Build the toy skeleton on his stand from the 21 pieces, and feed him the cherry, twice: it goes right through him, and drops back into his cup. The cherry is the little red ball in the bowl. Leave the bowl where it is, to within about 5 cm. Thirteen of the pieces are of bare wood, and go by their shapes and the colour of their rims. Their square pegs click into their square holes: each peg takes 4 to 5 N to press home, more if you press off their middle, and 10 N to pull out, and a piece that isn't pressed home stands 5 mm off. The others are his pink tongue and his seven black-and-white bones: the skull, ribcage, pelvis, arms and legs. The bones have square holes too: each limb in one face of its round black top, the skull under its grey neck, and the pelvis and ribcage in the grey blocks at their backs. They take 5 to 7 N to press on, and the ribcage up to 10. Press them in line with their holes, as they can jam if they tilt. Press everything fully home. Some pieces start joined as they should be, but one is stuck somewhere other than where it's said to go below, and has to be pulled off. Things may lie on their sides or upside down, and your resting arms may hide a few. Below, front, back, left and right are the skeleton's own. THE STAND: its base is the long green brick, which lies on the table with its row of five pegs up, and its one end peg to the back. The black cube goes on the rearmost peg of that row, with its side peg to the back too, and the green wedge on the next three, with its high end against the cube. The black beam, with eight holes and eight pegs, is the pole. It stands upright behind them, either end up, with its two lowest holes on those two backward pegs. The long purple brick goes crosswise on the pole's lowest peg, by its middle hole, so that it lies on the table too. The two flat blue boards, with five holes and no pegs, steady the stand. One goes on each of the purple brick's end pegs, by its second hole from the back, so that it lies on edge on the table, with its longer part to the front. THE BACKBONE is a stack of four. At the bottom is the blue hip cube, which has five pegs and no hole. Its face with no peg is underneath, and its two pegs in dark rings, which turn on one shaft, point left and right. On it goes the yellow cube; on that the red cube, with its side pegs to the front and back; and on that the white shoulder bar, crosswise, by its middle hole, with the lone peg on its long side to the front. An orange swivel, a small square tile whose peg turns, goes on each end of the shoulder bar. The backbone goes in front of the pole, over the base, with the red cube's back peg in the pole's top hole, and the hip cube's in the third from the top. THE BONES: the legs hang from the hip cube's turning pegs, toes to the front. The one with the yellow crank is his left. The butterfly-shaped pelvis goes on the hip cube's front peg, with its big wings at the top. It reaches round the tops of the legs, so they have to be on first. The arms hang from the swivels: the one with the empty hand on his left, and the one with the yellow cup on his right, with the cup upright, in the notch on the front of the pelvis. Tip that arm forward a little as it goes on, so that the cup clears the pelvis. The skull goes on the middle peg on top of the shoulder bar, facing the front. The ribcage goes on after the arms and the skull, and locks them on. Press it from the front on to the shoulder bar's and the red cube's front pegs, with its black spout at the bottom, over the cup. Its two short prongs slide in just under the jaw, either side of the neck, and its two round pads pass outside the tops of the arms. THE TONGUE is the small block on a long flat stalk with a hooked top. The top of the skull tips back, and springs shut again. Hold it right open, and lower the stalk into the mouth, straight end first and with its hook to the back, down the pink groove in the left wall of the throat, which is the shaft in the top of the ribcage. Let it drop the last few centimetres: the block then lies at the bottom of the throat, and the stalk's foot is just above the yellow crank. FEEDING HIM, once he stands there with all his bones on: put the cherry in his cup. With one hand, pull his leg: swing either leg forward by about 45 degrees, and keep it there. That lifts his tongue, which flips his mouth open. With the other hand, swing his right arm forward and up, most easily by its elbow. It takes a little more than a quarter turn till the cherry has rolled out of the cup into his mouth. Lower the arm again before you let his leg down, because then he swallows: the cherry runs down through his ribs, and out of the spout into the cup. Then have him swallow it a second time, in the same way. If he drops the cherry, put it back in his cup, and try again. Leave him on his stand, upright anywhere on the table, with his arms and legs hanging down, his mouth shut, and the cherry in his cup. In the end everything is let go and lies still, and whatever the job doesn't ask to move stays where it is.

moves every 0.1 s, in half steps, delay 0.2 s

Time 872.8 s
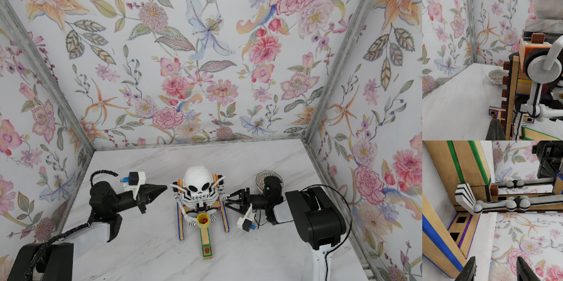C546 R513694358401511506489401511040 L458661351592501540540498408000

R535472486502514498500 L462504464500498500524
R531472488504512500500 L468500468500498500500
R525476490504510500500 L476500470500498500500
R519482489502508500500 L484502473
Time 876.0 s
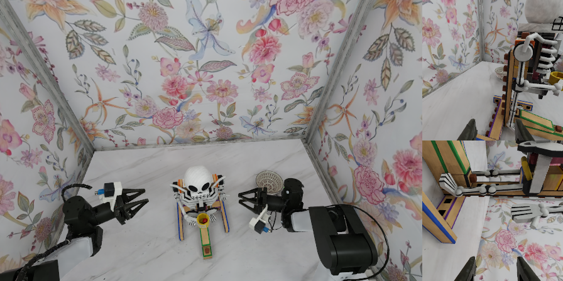C546 R523684355402510519491401505040 L446661344589500546546498411039

hold
hold
hold
hold
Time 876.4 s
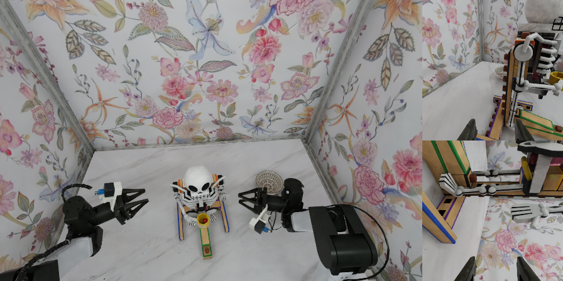C546 R523684355402510519491401505040 L446661344589500546546498411039

hold
hold
hold
hold
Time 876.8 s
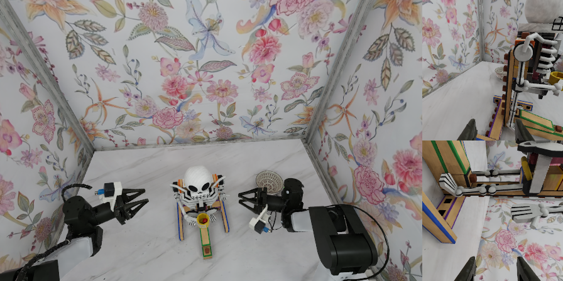C546 R523684355402510519491401505040 L446661344589500546546498411039

done
